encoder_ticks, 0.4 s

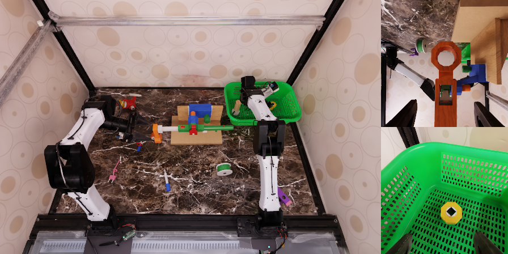R joints 8 147 129 -39 51 57, 595 -415 86, 36 -77 -53, -92 -37 -8, 69. L joints 1 105 85 -71 61 -88, 343 167 190, 3 -87 -48, 100 2 2, 64. Camera -89 -15 912, 53 0 -85, 0 -100 0
2139,3720,3512,1603,2631,2693,69,2059,3239,3011,1244,2742,1045,64

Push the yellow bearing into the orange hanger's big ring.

2137,3749,3517,1605,2670,2699,70,2059,3239,3011,1244,2742,1045,64
